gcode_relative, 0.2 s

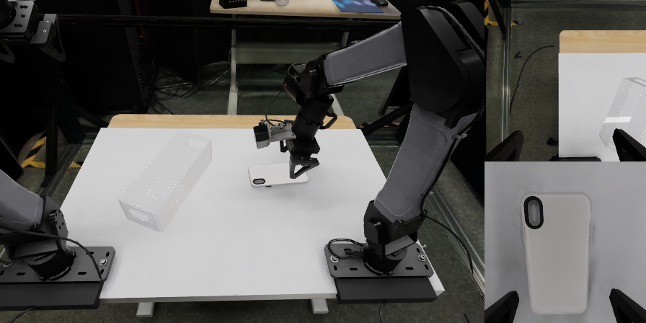R 256 -165 46, -2 22 -98, 99 10 0, 92. L 273 348 307, 43 -2 -90, 0 -100 3, 92. Camera -263 -19 556, 71 -4 -70, -3 -100 3

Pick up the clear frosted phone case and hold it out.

T1 G91 G1 X0.3 Y-0.4 Z0.2
